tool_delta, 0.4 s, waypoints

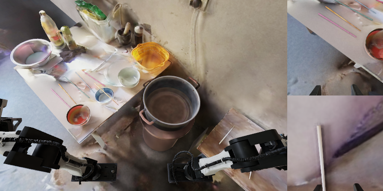R 588 807 137, 17 99 1, 83 -14 -54, 35. L -512 625 256, 5 71 70, 100 1 -8, 34. Camera 877, 2 86 52, 100 -2 0

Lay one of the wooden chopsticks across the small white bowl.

R482486510506496498501 L500500500500500500501
